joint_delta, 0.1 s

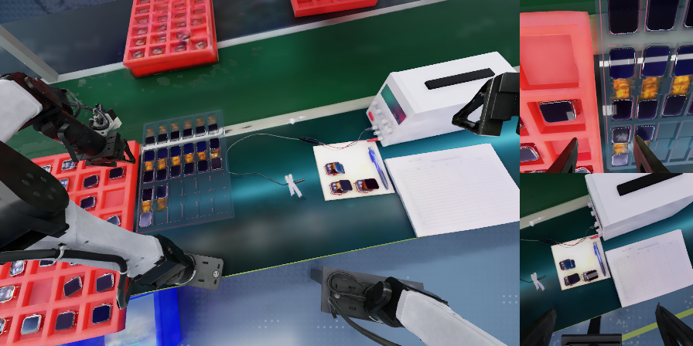R joints -13 77 100 -85 -5 -11, 272 -277 297, 47 -1 -89, -1 -100 1, 92. L joints 44 103 77 -66 3 29, 237 448 70, 2 -4 -100, 26 -96 5, 50. Camera 57 3 547, 37 12 -92, 15 -99 -7

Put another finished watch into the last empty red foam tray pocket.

R500500500500500500501 L559568586487477486501
